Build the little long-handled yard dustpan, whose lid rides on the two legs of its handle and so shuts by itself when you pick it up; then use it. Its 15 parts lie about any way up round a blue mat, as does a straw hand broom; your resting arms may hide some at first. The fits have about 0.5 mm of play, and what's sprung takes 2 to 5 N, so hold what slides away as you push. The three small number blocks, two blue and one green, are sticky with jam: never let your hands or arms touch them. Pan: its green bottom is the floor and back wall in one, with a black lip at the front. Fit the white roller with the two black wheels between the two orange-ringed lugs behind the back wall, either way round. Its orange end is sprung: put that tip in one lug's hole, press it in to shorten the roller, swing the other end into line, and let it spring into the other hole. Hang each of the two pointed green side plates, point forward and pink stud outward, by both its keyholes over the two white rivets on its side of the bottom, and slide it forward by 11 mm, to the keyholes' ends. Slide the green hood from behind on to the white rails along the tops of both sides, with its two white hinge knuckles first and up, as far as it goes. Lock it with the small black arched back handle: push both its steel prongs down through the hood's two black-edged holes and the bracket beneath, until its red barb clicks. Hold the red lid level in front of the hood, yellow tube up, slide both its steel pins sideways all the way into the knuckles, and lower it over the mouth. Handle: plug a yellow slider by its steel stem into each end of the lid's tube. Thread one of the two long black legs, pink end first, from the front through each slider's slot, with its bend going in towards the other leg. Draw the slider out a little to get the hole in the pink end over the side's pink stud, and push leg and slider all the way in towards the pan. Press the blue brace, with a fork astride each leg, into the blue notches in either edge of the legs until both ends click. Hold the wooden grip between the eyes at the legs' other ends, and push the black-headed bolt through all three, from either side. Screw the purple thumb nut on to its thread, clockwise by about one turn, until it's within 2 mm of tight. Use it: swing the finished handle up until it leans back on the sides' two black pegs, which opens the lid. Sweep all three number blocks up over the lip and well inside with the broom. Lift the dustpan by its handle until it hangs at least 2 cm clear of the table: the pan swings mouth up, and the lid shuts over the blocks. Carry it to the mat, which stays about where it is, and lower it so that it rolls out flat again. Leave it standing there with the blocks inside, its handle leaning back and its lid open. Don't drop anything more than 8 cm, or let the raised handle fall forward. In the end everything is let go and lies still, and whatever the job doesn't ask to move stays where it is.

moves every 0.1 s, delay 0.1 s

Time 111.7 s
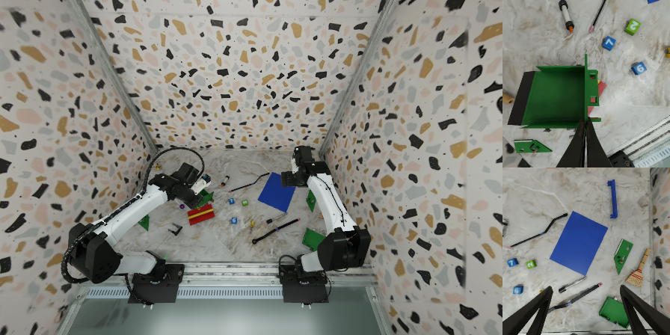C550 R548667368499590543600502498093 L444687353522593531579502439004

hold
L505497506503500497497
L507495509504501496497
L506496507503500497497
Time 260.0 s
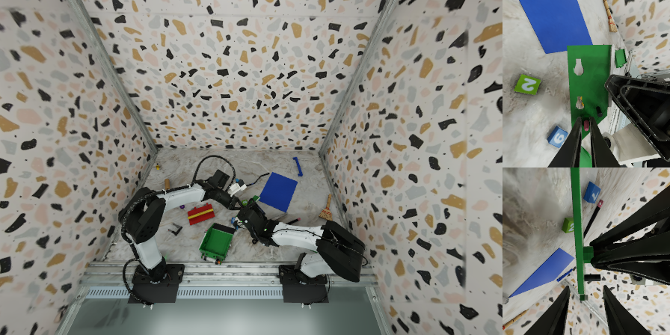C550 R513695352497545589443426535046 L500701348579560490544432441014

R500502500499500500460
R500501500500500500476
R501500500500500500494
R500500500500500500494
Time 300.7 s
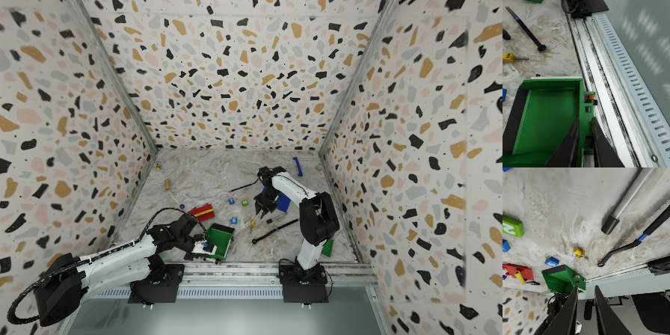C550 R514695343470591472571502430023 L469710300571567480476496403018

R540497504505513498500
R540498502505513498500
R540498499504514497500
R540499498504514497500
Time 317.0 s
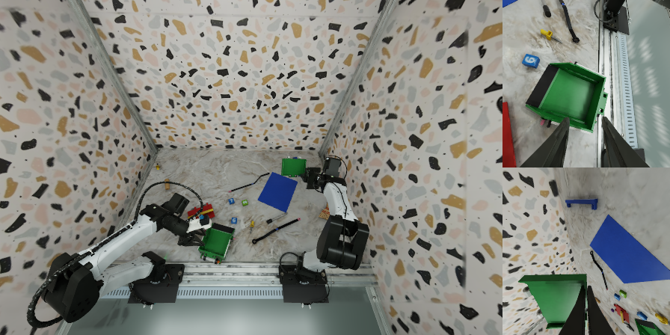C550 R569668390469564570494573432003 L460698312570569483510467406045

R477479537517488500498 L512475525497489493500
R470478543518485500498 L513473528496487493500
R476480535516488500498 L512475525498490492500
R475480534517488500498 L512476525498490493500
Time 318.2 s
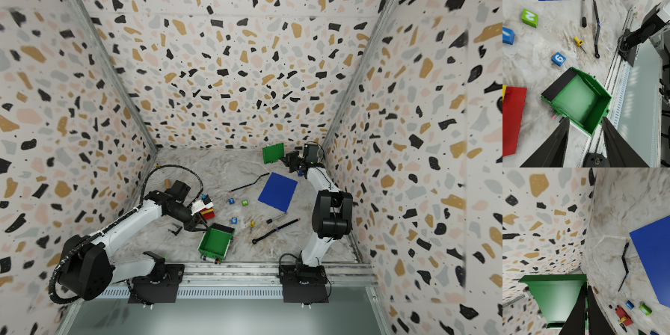C550 R544665414446547570511586450003 L462693324572568489539446426045

R468486526519487499498 L509477527498490493500
R461486531521485499498 L509476531496487493500
R467487523518487500498 L509477527499490493500
R467490521518487500498 L509478527498490493500
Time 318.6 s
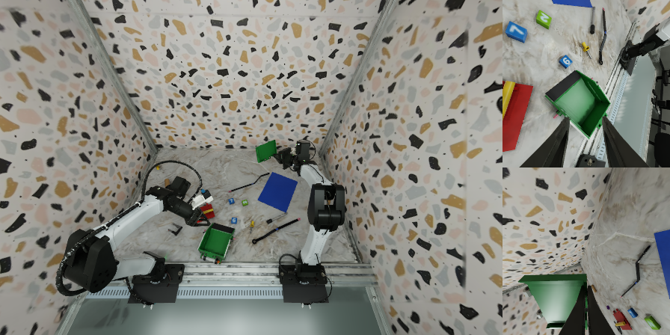C550 R534666420439542567517590459003 L462691328573568491547440435045

R466489521519487500498 L508477528498489493500
R460490525522486500498 L508477532496488493500
R466490518519488500498 L507478527499491493500
R465492515519487500498 L507478527499491493500
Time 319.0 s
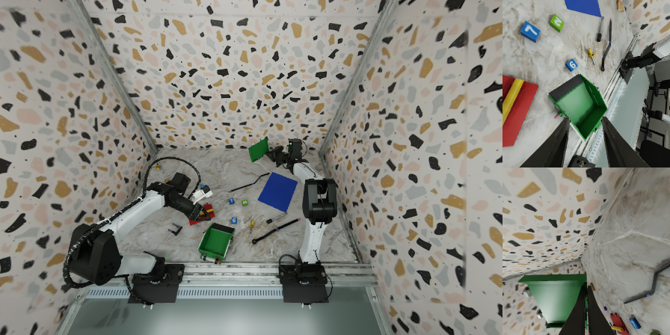C550 R524668425433537564520592468003 L462690332573568493554435446045

R464492515520487501498 L507478528498489493500
R459493519522486501498 L507477532496488493500
R466493513518488501498 L507479528499491493500
R464495509518488501498 L506480527498490493500
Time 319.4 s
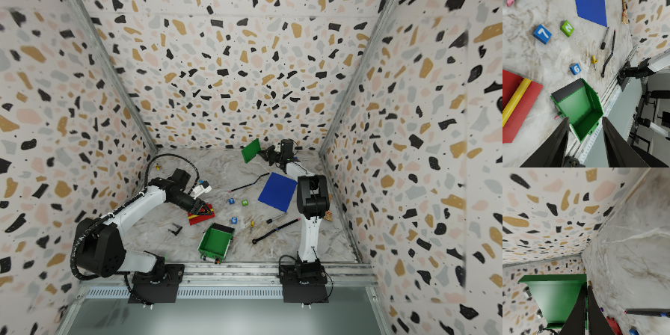C550 R514671428426532559523595478003 L462689336574567494559431458045

R464494508520488501498 L506480528498489493500
R458496510522486502498 L505478532497488493500
R466495507519488502498 L506479528499491494500
R465498504518488502498 L505480528499490494500
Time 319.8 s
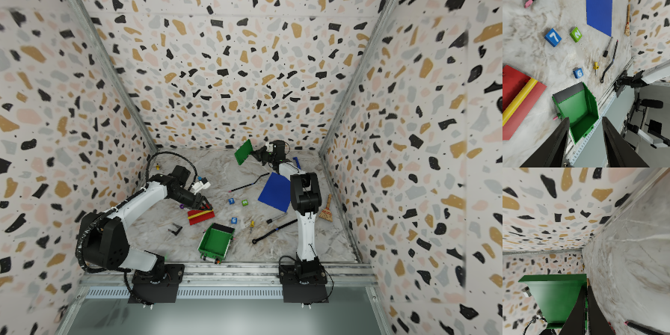C550 R503674430420527554524596488003 L462688341574567496563428471045

R465498502519488502498 L505480528498489493500
R460498503521487503498 L503480532496488493500
R467497501519489502498 L504481529499491493500
R466501497518489503498 L504481529499490494500
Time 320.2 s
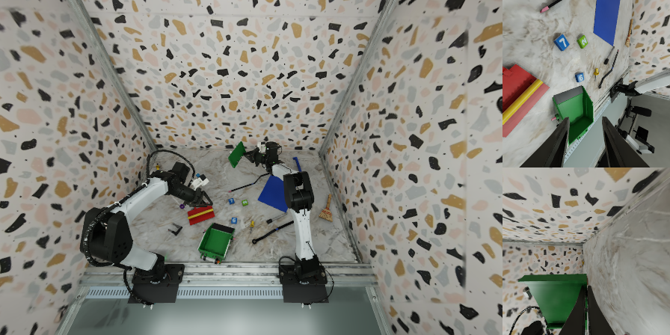C550 R492678430415522548524597498003 L461687345574567498566426485045

R465501495519489503498 L504481528498489494500
R461503496521488504498 L503480533497488493500
R469500496518490503498 L503481529499491494500
R468502492518489503498 L502482528498490494500
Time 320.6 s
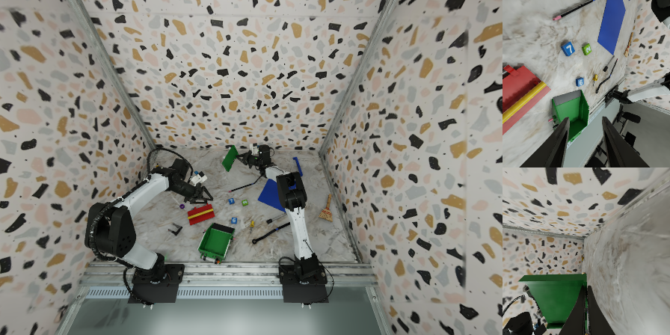C550 R481683428411518542523597508003 L461687349574567500567426498045

R468502490519489504498 L502482528497489493500
R463503490521488505498 L501482532496488493500
R472502491518490504498 L502483528499491494500
R471505486517490504498 L501483530497489494500
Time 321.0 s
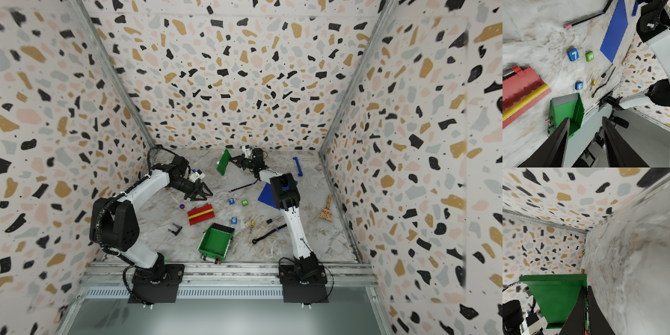C550 R472688425407513535521596518003 L460686354574567502566426512045

R470505484518490505498 L499483533495486493500
R476500489518492505498 L499483532497488493500
R477502488516492505498 L498484535495486493500
R479502487515492504498 L498484537493484493500
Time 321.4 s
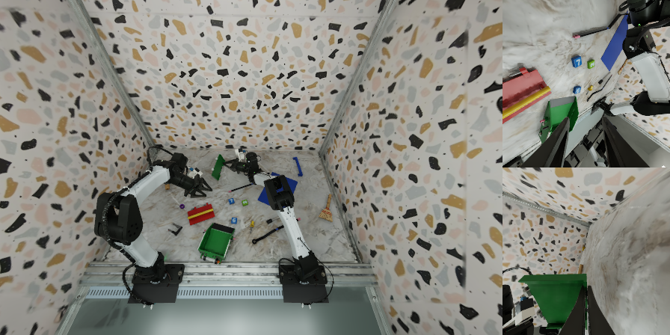C550 R463693421405510528517595526003 L459686359574567504563428528045

R487497492515494504498 L497484540492483493500
R493494494513496504498 L495485537492484493500
R497492497511497504498 L496485533494486493500
R499492498510498503498 L499485525498490494500
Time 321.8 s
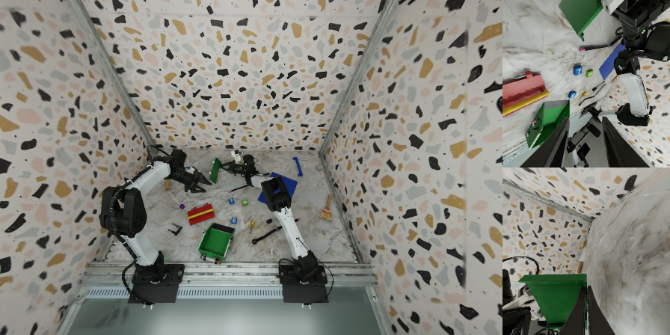C550 R459695419403508524515594530003 L457686366574567506558432545045

R499493498510498503498 L500485523499492494500
R499494498509498503498 L501484522500493494500
R499494498509498503498 L500485524501493494500
R499495498509498503498 L499486523501493494500
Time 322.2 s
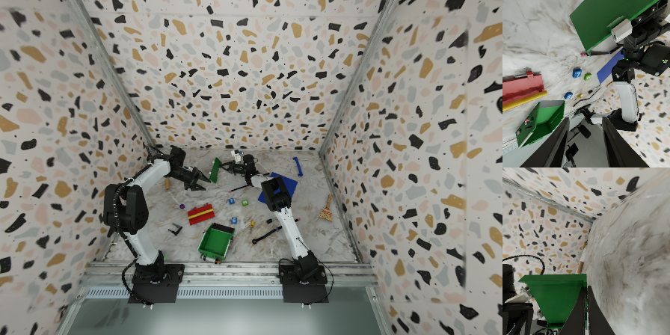C550 R459694419403507524515594532003 L457686369574567507553436556045

R499495498509498503498 L498486523501493494500
R499495498509498503498 L498485524501493494500
R499495498509498503498 L500485522503495494500
R499495498509498503498 L501485519504497495500
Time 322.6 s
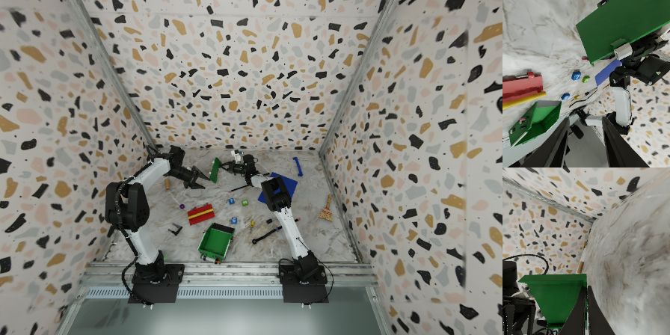C550 R459694418403507524515593532003 L455687372574567508548439564045

R499495499507499502498 L502484516506498495500
R499494499507499502498 L502484515506499495500
R499494499507499502498 L502484515507499495500
R500494499507499502498 L502484515507499495500
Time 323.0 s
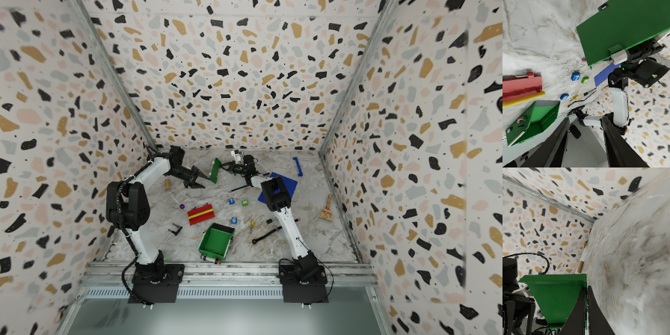C550 R459694418403506524514593534003 L455687372574567508546440566045

R499494499506499502498 L502484515507499495500
R499494499506499502498 L502484515507499495500
R499494499506499502498 L502484515507499495500
R499494499506499502498 L502484515507499496500
R499494499506499502498 L502485515508499496500
R500494499506499502498 L502485515508500496500
R499495499506499502498 L502485515508500496500
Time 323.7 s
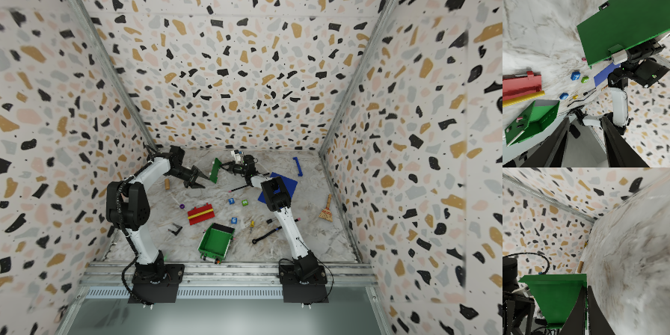C550 R459694418403506524514593535003 L455687372574567508546441566045

R500497500504499502498 L502485515508500496500
R500498500503500501498 L502484515508500496500
L502484515508499496500
R500500500500500500498 L500500500500500500500
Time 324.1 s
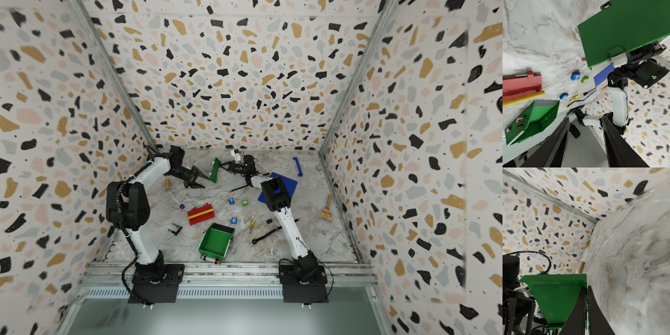C550 R459693418403504523513592538003 L455687372574567508546441566045

hold
hold
L500497505
L500496507504500499500
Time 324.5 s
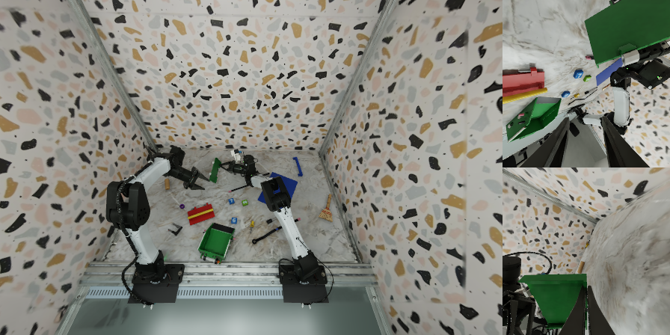C550 R459693418403504523513592538003 L455687370574567506546443568045

L501497506503500499500
L501499502501500500500
L500500500
hold
L500499503
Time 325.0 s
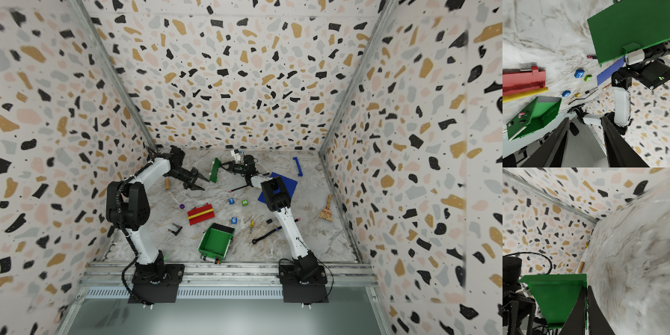C550 R459693418403504523513592538003 L455688370574567505546444569045

L501496505
L501495505
L500496506
L500496506
L500495506
L500495506
L501495506
L501495506503500499500
L501495506503500499500
L500495506503500499500
L501495507504500499500
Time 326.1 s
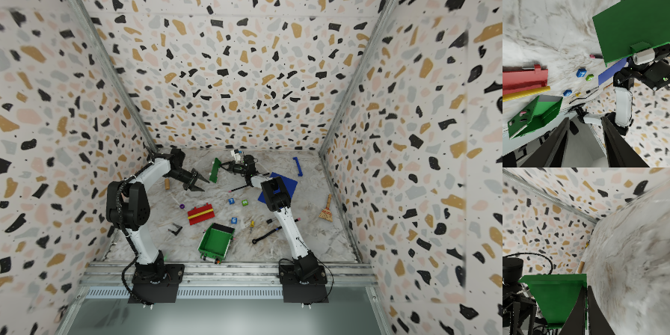C550 R459693418403504523513592538003 L455688368573568504547446570045

L501495507504500499500
L501495507504500499500
L501495507504500499500
L501495507504500499500
L501495507504500499500
L501495507504500499500
L501495507504500499500
L501495507504500499500
L501496506504500499500
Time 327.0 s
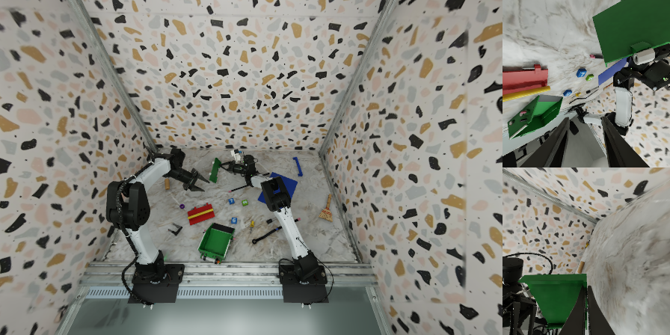C550 R459693418403504523513592538003 L455688369573568504547446570045

L501496505
L501496504
L501496503
L501496503
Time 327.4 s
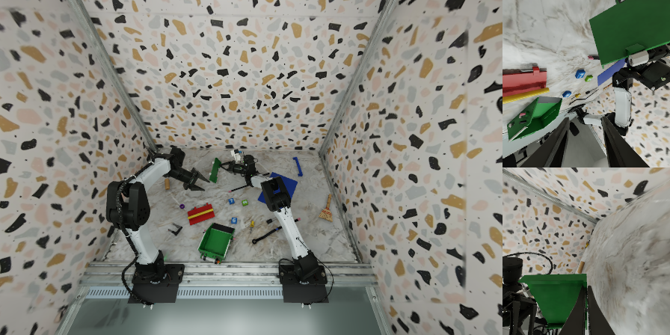C550 R459693418403504523513592538003 L455688369573568505546445569045

L501496503
L501496502
L501496502
L501496502
L500496502
L500496502
L501496502
L501496502
R500499500501500501498 L502487513507500497500
L503477525513499495500
L499480532507494494500
L494489533497488493500
L489499530488485493500
